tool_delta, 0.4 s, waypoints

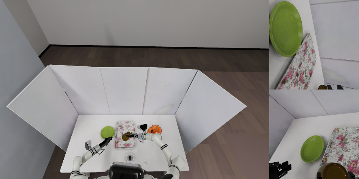R -17 1176 471, -72 63 31, 69 58 42, 56. L -192 1184 437, 64 33 69, 18 -94 28, 14. Camera 1339, 2 74 67, 100 -3 0

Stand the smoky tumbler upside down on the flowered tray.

R516516543470482460459 L545448493517514496499
